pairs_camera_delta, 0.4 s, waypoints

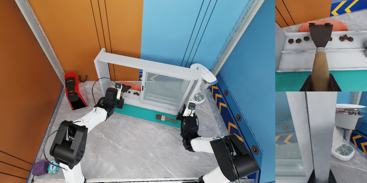R 295 92 882, 24 -69 68, 97 21 -13, 17. L -120 46 947, 19 -21 96, 96 25 -13, 27. Camera 901, 3 -62 -78

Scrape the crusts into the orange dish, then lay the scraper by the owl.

R: position x=-3 y=-1 z=-1 rotation rx=+0.8 ry=-0.6 rz=-0.4 grip=-17 | L: position x=-1 y=-15 z=-11 rotation rx=-10.3 ry=-3.4 rz=+0.2 grip=-27
